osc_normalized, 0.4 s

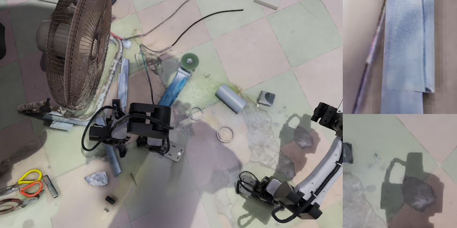R 279 -272 320, 50 1 -87, 2 -100 0, 92. L 51 445 14, 65 33 -68, 47 -88 1, 26. Camera -189 85 1258, 26 12 -96, 42 -91 0

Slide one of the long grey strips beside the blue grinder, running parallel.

[0.000, 0.000, 0.000, 0.000, 0.000, 0.000, -1.00, -0.005, 0.002, 0.026, -0.002, 0.013, 0.000, 0.58]
